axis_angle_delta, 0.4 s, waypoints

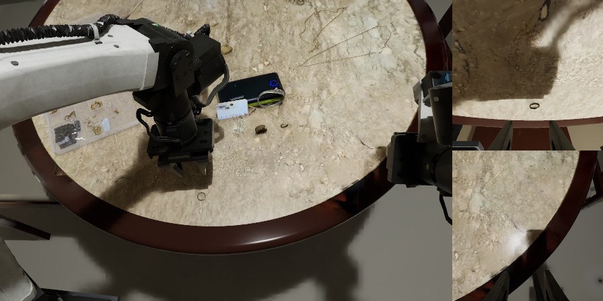R 290 -233 107, 58 2 -81, 3 -100 0, 35. L 257 108 53, -24 -9 -97, 15 -99 5, 36. Camera 42 -13 568, 44 11 -89, 10 -99 -7

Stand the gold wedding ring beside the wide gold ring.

right position: -2.0 -2.1 1.3; rotation: -0.14 0.97 -0.20 4.7; gripper: 3.7
left position: -2.6 -0.5 -0.5; rotation: 0.19 0.98 0.08 9.6; gripper: 3.5
